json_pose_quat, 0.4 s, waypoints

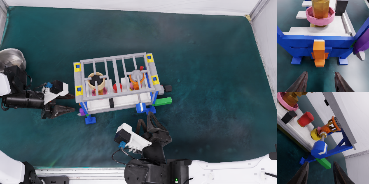R 186 -34 132, 97 14 -19, 24 -59 77, 45. L 272 221 52, 13 -85 -51, -99 -16 2, 44. Camera -14 21 724, 44 -5 -90, -2 -100 5
{"right": {"position": [0.186, -0.034, 0.132], "rotation": [0.238, 0.669, 0.386, 0.590], "gripper": 0.045}, "left": {"position": [0.272, 0.221, 0.052], "rotation": [0.326, 0.664, -0.562, 0.371], "gripper": 0.044}}

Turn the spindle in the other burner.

{"right": {"position": [0.193, -0.017, 0.131], "rotation": [0.242, 0.677, 0.299, 0.627], "gripper": 0.044}, "left": {"gripper": 0.045}}
